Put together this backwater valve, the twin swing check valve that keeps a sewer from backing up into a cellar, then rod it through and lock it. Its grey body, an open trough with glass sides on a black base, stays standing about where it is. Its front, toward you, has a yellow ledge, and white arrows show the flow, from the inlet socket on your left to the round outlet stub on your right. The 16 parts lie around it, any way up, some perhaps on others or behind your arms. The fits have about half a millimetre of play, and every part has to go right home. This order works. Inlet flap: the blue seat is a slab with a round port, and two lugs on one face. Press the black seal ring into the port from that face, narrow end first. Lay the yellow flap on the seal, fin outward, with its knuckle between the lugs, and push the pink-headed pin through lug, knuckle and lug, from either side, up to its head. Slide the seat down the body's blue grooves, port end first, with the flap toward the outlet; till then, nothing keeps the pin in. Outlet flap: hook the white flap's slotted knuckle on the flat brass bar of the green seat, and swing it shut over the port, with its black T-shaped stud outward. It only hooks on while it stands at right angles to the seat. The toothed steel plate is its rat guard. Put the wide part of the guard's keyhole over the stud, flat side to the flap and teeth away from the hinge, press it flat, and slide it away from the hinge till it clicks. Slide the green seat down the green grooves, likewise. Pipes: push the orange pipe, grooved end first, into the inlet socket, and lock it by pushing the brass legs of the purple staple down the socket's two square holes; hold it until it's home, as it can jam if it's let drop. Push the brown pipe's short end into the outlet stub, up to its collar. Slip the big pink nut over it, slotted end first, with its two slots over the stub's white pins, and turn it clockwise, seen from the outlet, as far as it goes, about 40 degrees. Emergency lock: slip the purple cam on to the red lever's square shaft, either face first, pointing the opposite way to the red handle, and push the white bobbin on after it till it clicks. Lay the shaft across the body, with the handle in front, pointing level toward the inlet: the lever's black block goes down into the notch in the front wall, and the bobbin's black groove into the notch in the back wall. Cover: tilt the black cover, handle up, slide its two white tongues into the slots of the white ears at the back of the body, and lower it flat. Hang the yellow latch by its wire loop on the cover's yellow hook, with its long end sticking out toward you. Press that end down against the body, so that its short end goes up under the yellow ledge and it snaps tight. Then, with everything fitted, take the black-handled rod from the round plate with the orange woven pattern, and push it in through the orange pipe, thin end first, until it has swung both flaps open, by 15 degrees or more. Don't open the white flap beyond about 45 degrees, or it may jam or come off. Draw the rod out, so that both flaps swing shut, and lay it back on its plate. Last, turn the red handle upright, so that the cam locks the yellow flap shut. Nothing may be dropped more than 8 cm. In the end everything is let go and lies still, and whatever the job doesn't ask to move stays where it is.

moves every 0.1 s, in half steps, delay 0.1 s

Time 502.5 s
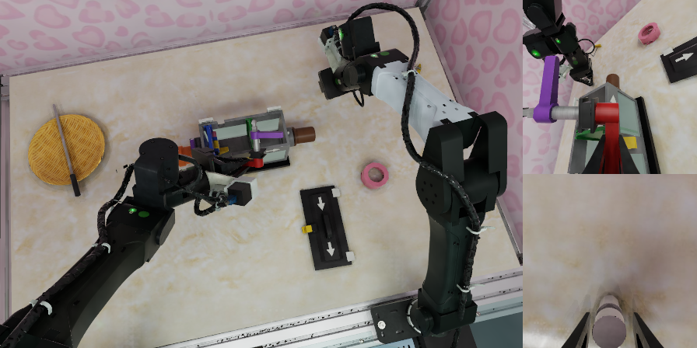C574 R547690364483589543592498540038 L498658302581539544509566426011

R494500509
R495496507
R495494507
R495494505
